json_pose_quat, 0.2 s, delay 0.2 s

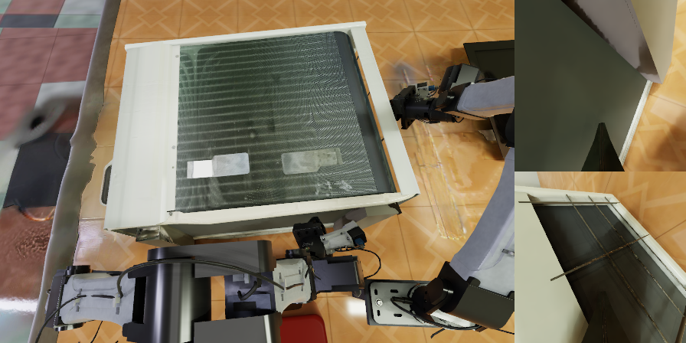R 510 -338 250, 49 62 -62, -48 -40 -78, 0. L 171 -135 235, 76 -22 -61, -65 -39 -65, 0. Camera 54 0 887, 36 2 -93, 3 -100 -1
{"right": {"position": [0.510, -0.338, 0.250], "rotation": [0.423, -0.829, 0.347, -0.116], "gripper": 0.000}, "left": {"position": [0.171, -0.135, 0.235], "rotation": [0.147, -0.725, 0.530, -0.414], "gripper": 0.000}}

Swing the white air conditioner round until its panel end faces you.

{"right": {"position": [0.507, -0.303, 0.263], "rotation": [0.427, -0.835, 0.326, -0.118]}, "left": {"position": [0.199, -0.112, 0.246], "rotation": [0.169, -0.733, 0.511, -0.416]}}
